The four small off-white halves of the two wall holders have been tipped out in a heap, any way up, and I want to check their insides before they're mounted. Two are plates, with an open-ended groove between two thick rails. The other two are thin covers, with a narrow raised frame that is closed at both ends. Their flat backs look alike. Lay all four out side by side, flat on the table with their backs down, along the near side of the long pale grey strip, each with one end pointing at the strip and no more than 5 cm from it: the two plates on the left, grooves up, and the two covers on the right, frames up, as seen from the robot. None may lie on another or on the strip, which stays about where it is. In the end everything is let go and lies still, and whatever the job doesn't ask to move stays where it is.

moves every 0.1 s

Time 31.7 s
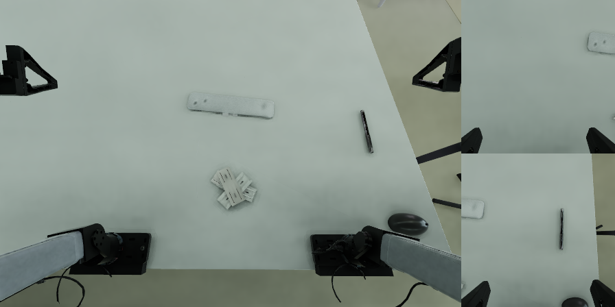C568 R592565309501588548600500498094 L414566308500589546600499500094

L507504498499499498471
L514508497498499497471
L533520492495497493484
L548528488493496490500
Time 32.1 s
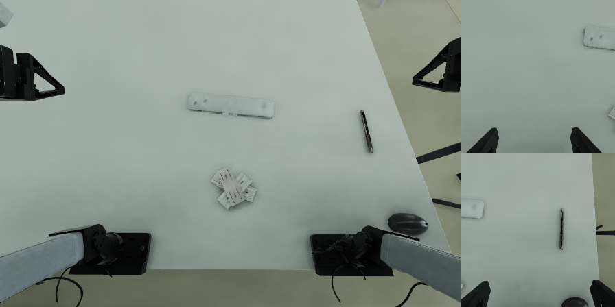C568 R592565309501588548600500498094 L420571307504591541600496499066

L561535483490494488500
L565537482488491488500
L567540483486488490500
L567541484485487492500
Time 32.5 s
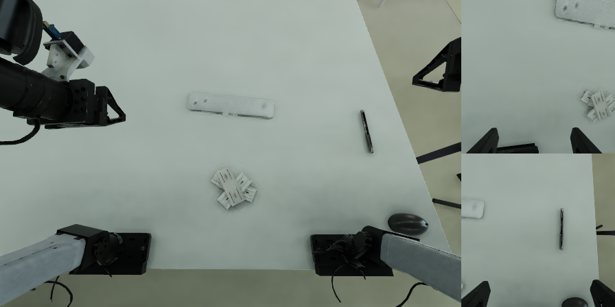C568 R592565309501588548600500498094 L443584300514595527599485499066

L566542485484485496500
L566545487483483499500
L566546487483481503500
L566546486485479505500
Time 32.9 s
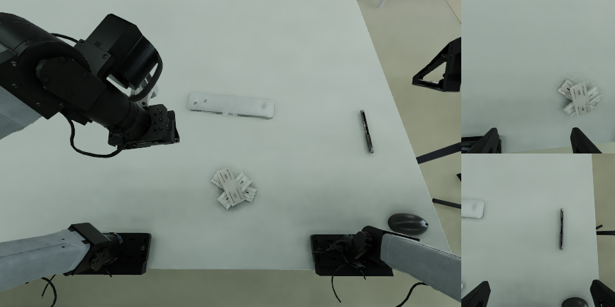C568 R592565309501588548600500498094 L467599295513599509599486509066

L566546485488477507500
L566543486491475508500
L564537489495474507500
L561534492498474507500
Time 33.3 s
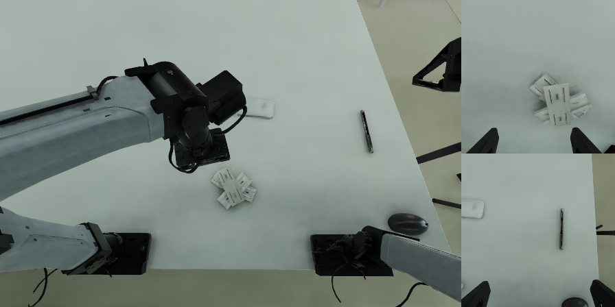C568 R592565309501588548600500498094 L490615289504600499597496526066

L544525495500478505500
L529517497501481504500
L511507499501487503500
L503500502501491503500
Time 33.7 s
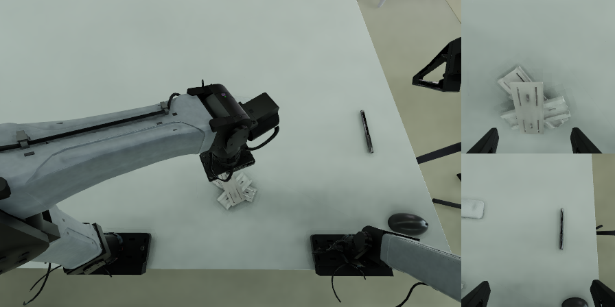C568 R592565309501588548600500498094 L500621287503600499592498540066

L498499502501494503500
L497500501501497504500
L495501500500498504500
L495501499500499504500
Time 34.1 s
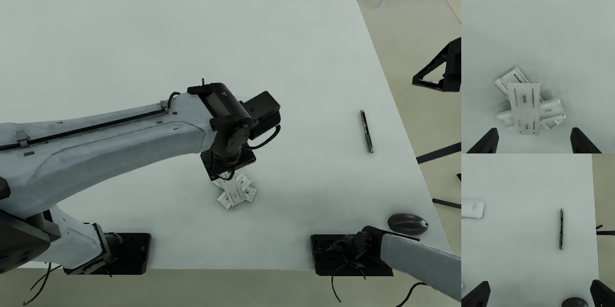C568 R592565309501588548600500498094 L501620288503600501590497543066

L495501499499499504500
L496500498499499503500
L497500498
L497500498
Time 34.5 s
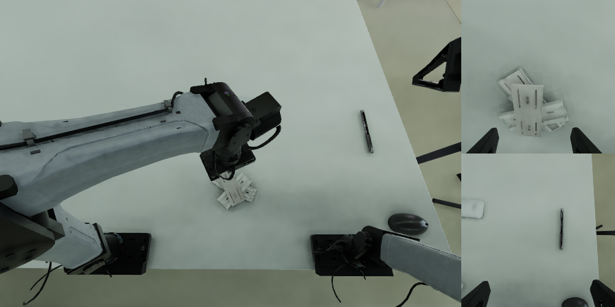C568 R592565309501588548600500498094 L500621288500600500590500544066

L498500498
hold
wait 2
L500504496502501499500
L500508493504501499500
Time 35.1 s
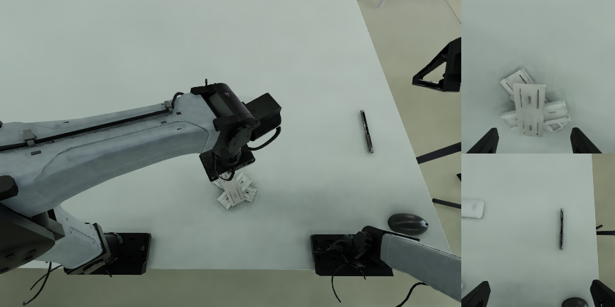C568 R592565309501588548600500498094 L499622287499600500590501543066

L499517486508501497500
L500520484512501495500
L504518491512500493500
L510515502510499491500
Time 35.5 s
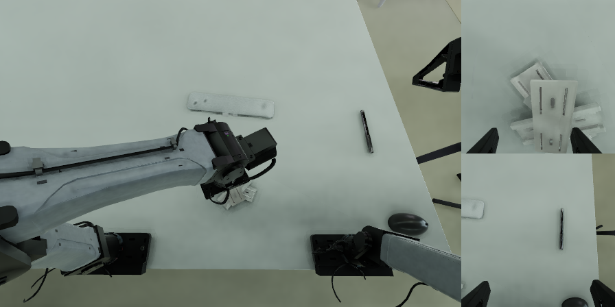C568 R592565309501588548600500498094 L497630279497600506592501540066

L512514510508498492500
L509514511506498493500
L507511509504498495500
L505510507503499496500
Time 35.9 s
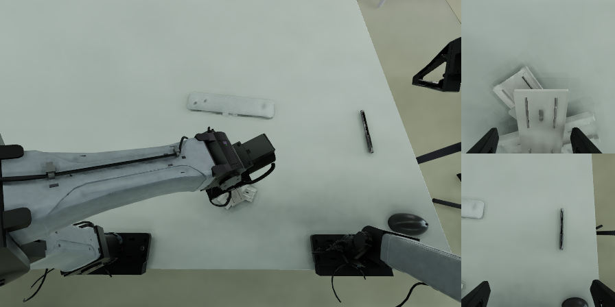C568 R592565309501588548600500498094 L499633281502599510591494541066

L503507505502499498500
L500507504
L499506503
L499505503
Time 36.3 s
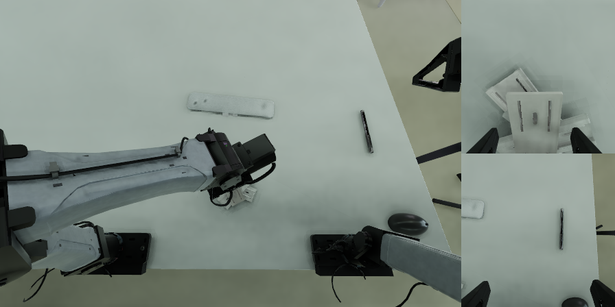C568 R592565309501588548600500498094 L500634281503599511591493541066

L499505503
L498505503
L498504502
L498503501
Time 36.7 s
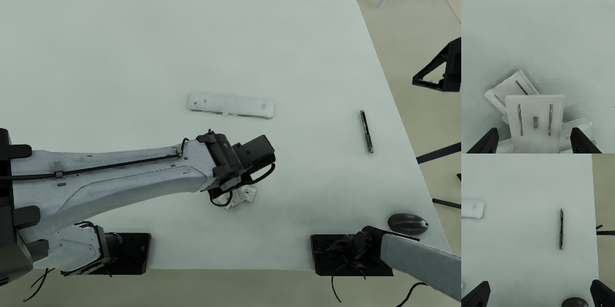C568 R592565309501588548600500498094 L500635282503599512591493541066

L499501502
hold
hold
hold
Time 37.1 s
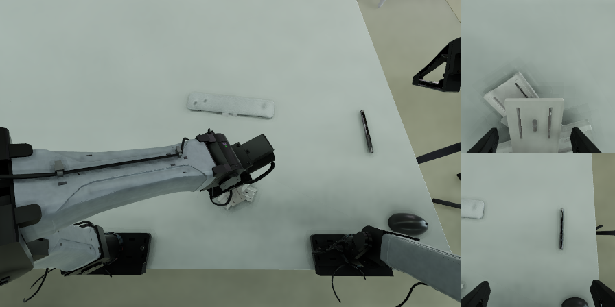C568 R592565309501588548600500498094 L500635282503599512591492542066

hold
hold
R500500500500500500471 L500500499500500500462
R500500500500500500471 L500500499500500500462
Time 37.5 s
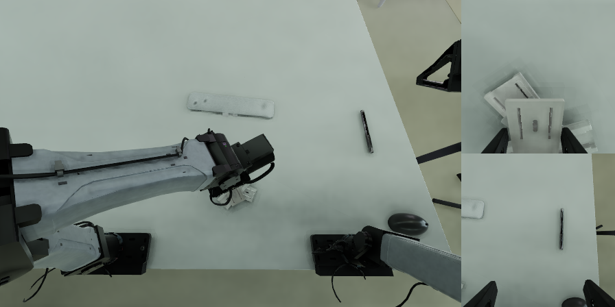C568 R592565309501588548600500498074 L500635282503599512591492542044

R500500500500500500485 L500500499500500500479
L500500500500500500489
L500500500500500500489
L500500500500500500489
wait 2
R496502500503500502500
R492503500505501504500
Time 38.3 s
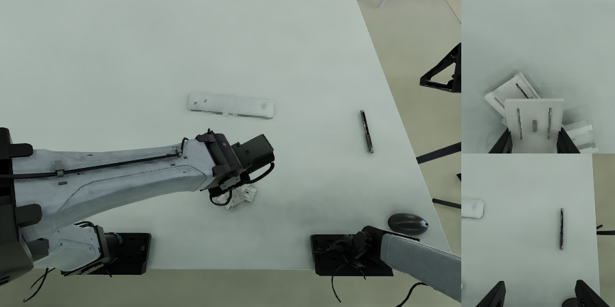C568 R592566309500588548600501498066 L500635282503599512591492542040

R480507499513501509500 L500498500
R470505500521501514500 L500496500
R458507501529500520500 L500488500
R453503506535499525500 L500481500
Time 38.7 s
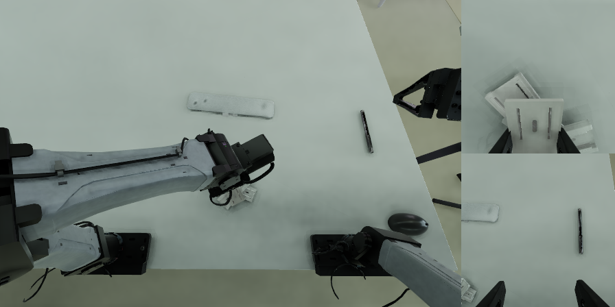C568 R583574305490580559599514498066 L499635282502599511591493542040

R447503510537495530500 L501467503500499490490
R444500513538492533500 L505454508500497480490
R440497514535487536500 L507450515502497463490
R437494513532483538500 L511454518503498450490
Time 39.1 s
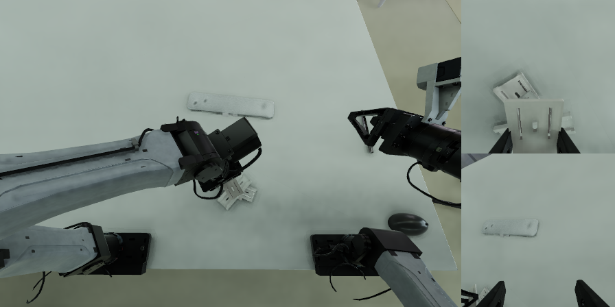C568 R566585304464554577590542512066 L496626285519597513585477548040

R436490510525478539500 L515461520506503444490
R435490506520474538500 L525460523511508441490
R435489502511471537500 L534451527518514441490
R434490498505469535500 L537443529524518442490
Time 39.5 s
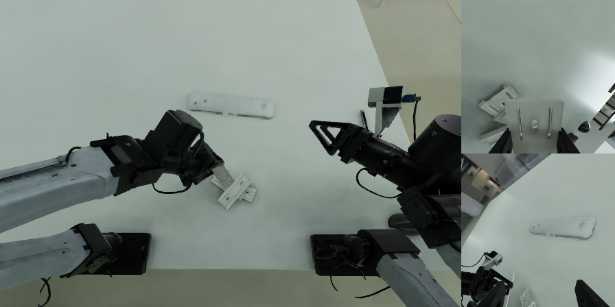C568 R546593304432529568563570533066 L493624291559579519564441549040

R436490496498467532500 L535435530529522445490
R437491493494466529500 L532431529534524448490
R441490491493465526500 L528430527538528453490
R443491489493465524500 L524432522542530457490
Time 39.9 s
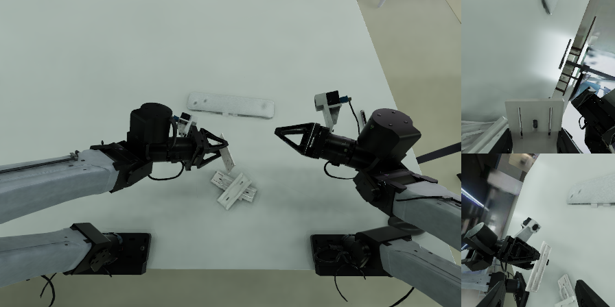C568 R527602303409519537531590530066 L498616301587544522538412527040

R448489489496466520500 L519432518546531461490
R452486491499468518500 L515433513550531465490
R464479494505475515500 L512438506547527472490
R475481494506481512500 L510441502543523477490
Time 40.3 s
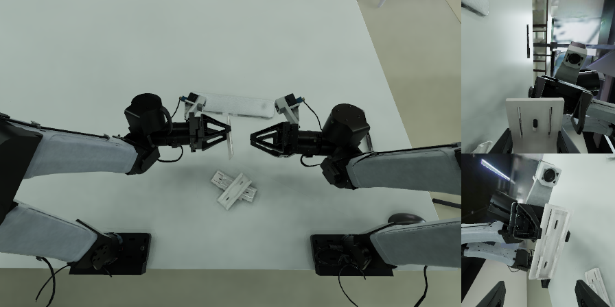C568 R513605300401507508509597524066 L501608309598514512515401495040

R488481494507488508500 L507450495534517484490
R494483497507493505500 L504463493525512489490
R497487498506496503500 L502473493518509492490
R498490500505498502500 L502478495514507494490
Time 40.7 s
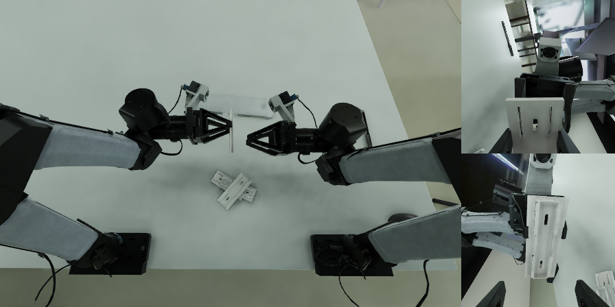C568 R511603299400503502503596527066 L502601308600505505506402479040

R498491501504498502500 L502481497512506495490
R498492501504499502500 L502482498511505495490
R498493501504499502500 L502484498510504496490
R499496500 L501490499507502497490
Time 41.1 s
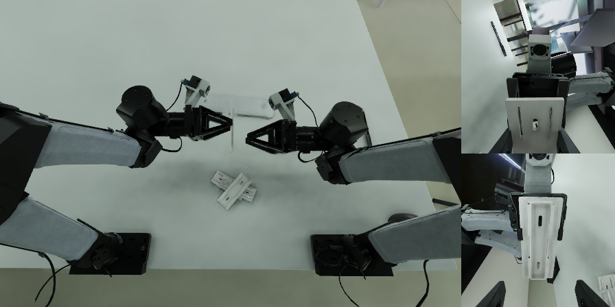C568 R511600299400501500501595530066 L502597307600501501501404471040

L500495499504501499490
hold
hold
R500502501
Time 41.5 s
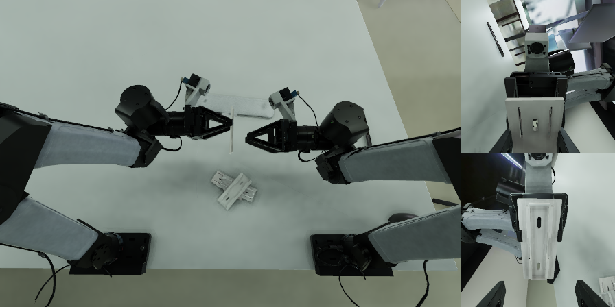C568 R511600299400500500500595532066 L502597307600500500500405468040

R500502501
R500502501
hold
hold
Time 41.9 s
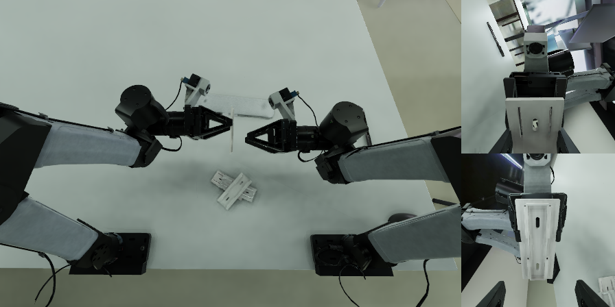C568 R511600299400500500500595531066 L502597307600500500500405468040

hold
hold
hold
hold
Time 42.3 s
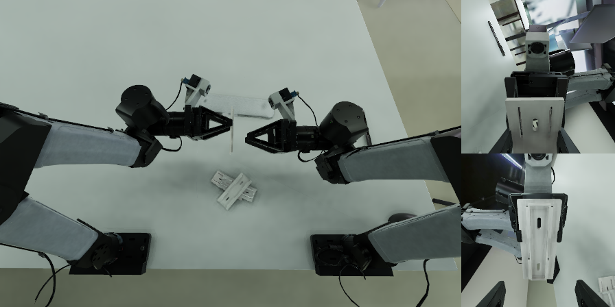C568 R511600299400500500500595531066 L502597307600501500501405469040

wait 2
R495500500499502500500
R491499499499503501500
R483499499499505501500
R479499501500506502500
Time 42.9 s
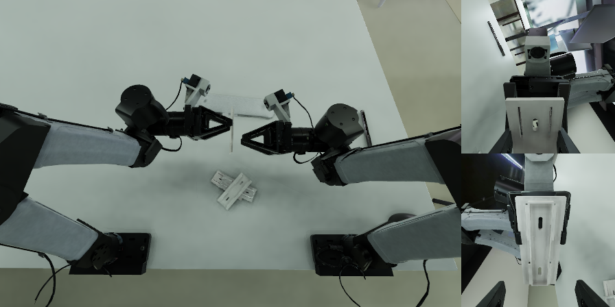C568 R507600298400500500500595530066 L502597307600501500501405469040

R481499504500506501500
R485499506500506501500
R490497508501505501500
R493498507501504501500
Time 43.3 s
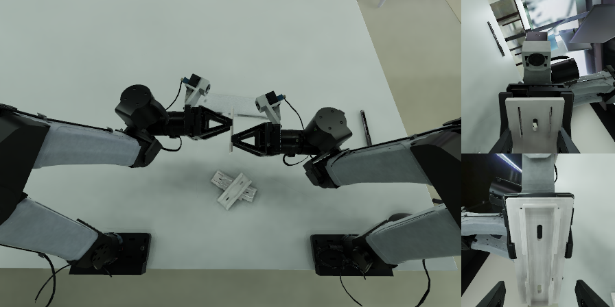C568 R502600298400500503500595530066 L502597307600501500500405469040

R496499505500503500500
R498498504
R499498503
R499498502
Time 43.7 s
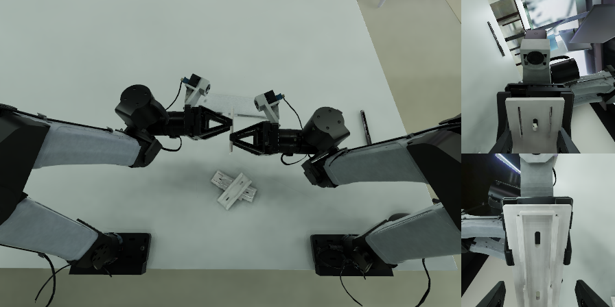C568 R501600299400499504501595530066 L502597307600501500500405469040

hold
hold
hold
hold
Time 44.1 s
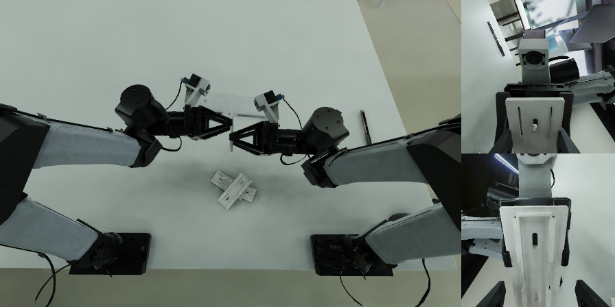C568 R501601299400500505501596529066 L502597307600501500500405469040

R501498500
R500497500501500501462
R500497499501500501462
R501497499501500501479
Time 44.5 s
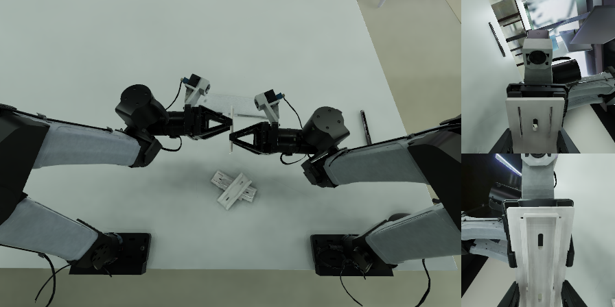C568 R501600299400499505501595530039 L502597307600501501501405469040

R501501499500500500489
R501501499500500500489
R501501499500500500489
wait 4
L500500500500500500527
L500500500500500500527
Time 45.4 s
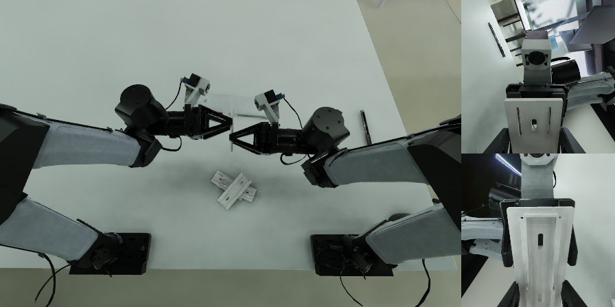C568 R501600299400499505501595530039 L502597307600500501501405468056

L500500500500500500519
hold
L500502500
L500502500
L492502500
L483502500
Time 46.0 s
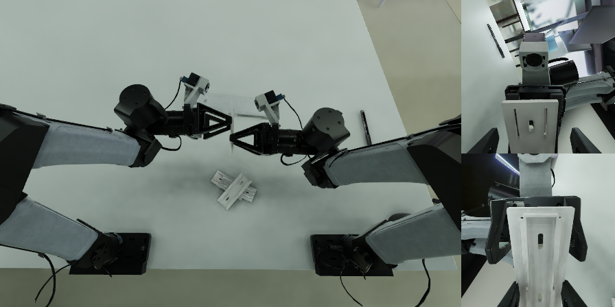C568 R501600299400499505501595530039 L502596308600500501500405467065

R505500501499501499490 L464503498497494503500
R511501501498502499490 L449505493496489506500
R509508504492506494490 L446508488496482511500
R506515508486510489490 L450512487498477515500
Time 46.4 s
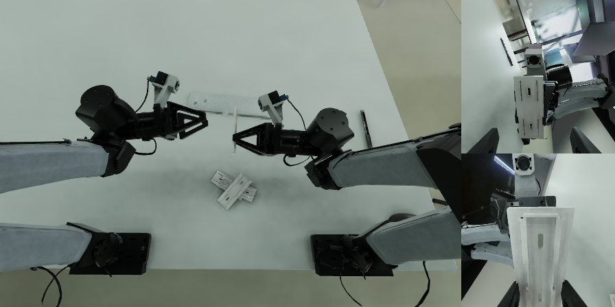C568 R503600299400501508503596528039 L486592307599503516509406467065

R501522512481514482490 L455520487499475520500
R500530515479517477490 L454530490498472524500
R499536517478517472490 L451537493497472528500
R500540518478517468490 L449542492496473531500
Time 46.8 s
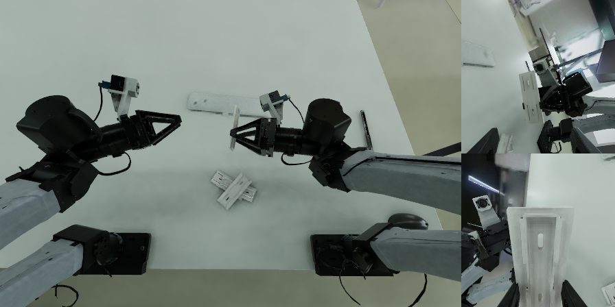C568 R502603303404520520523597511039 L472589304588516544534414463065

R502543517479515463490 L448545490492476535500
R505545513479513460490 L447545488488479537500
R508545510480510457490 L447540487482484540500
R511547507479508454490 L446535485477487542500
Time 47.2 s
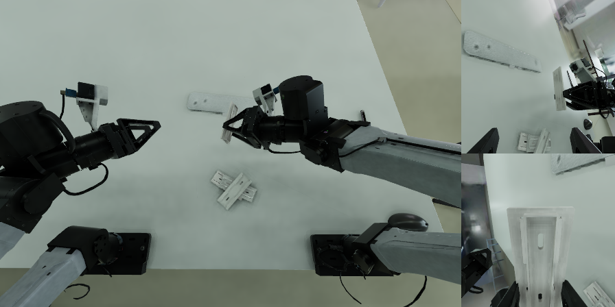C568 R499609311419552526552585493039 L457593303566543562567429477065

R514552504478504449490 L448534480469494542500
R518553500478502446490 L449536475463498540500
R521550496479498445490 L459537473464502532500
R525546493480495445490 L470533471468504524500
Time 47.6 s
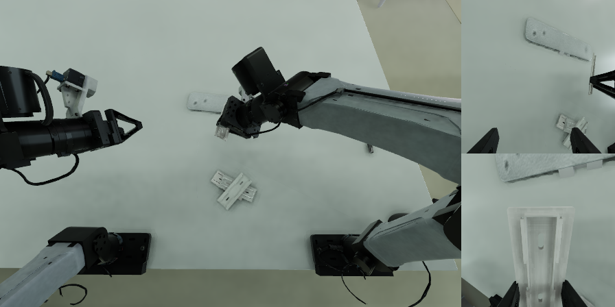C568 R496618317450585518583553481039 L444597303542576549588453498065

R528542490481492447490 L482526471477505515500
R531537488482490448490 L490516478486504509500
R532539484485491458490 L494512484491502505500
R532542482488493468490 L497509489493502503500
